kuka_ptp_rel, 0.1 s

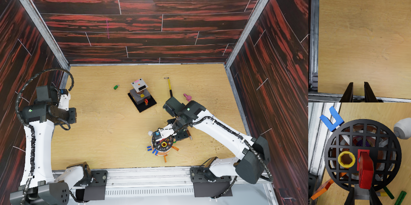R joints 43 79 67 -72 -13 -66, 156 -111 154, -8 23 -97, 95 33 0, 20. L joints 11 64 72 -75 3 7, 230 343 230, 37 3 -93, 7 -100 0, 19. Camera -108 -8 936, 50 -3 -86, -3 -100 1

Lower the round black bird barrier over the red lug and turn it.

R: PTP_REL {A1 0.07, A2 0.00, A3 -0.02, A4 0.07, A5 0.05, A6 0.17}
R: GRIP(31.4)
L: GRIP(19.8)
